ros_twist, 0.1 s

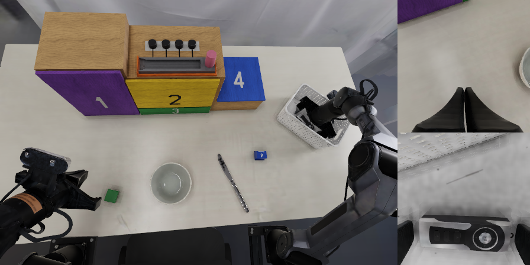R 390 -493 17, 6 -5 -100, -88 -48 -2, 97. L 207 216 210, 46 -18 -87, -37 -93 0, 0. Camera 150 -6 707, 29 -10 -95, -5 -99 9

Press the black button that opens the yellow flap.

right_twist: {linear: {x: -0.003, y: 0.002, z: 0.027}, angular: {x: 0.00, y: 0.00, z: 0.00}}
right_gripper: {position: 0.098}
left_twist: {linear: {x: 0.028, y: -0.010, z: 0.005}, angular: {x: 0.00, y: 0.00, z: 0.00}}
left_gripper: {position: 0.000}
